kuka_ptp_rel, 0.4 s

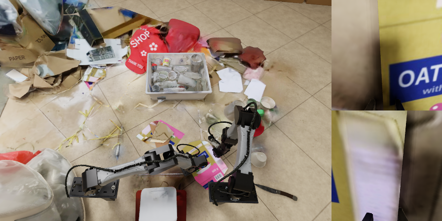R joints -11 165 65 5 -8 -44, 277 -340 15, -5 14 -99, 54 -83 -15, 26. L joints -71 181 122 -22 -5 -99, 174 -161 16, 13 -13 -98, 46 -87 18, 22. Camera -140 -12 1217, 53 1 -85, 3 -100 0

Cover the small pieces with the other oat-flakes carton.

R: PTP_REL {A1 -0.07, A2 -0.07, A3 -0.18, A4 0.27, A5 -0.09, A6 -0.26}
R: GRIP(26.4)
L: PTP_REL {A1 0.09, A2 0.00, A3 0.00, A4 0.01, A5 0.01, A6 0.09}
L: GRIP(22.5)
